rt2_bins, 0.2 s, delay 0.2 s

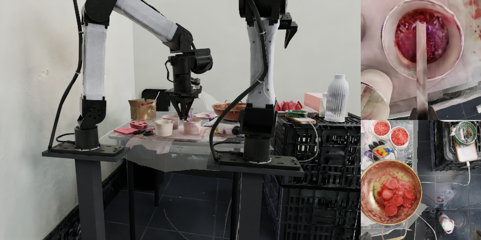R 270 -275 305, 46 -1 -89, 2 -100 2, 92. L 197 -8 74, 11 -3 -99, -32 -95 -1, 8. Camera -653 -174 248, 96 20 -21, 20 -98 0

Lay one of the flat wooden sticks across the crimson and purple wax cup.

0 128 128 128 128 128 128 0 132 127 129 119 102 131 248
